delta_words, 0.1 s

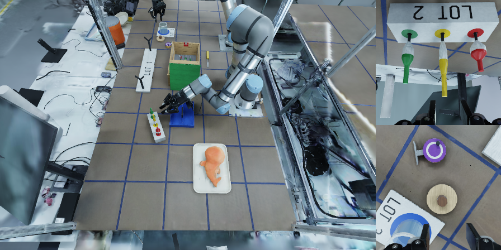R -237 825 1523, -1 100 0, -83 -1 -55, 46. L -126 810 550, -81 49 -31, 36 0 -93, 33. Camera 1014, 3 87 48, 100 -3 0

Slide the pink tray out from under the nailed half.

R open 1 L right 11 up 22 away 5 close 1
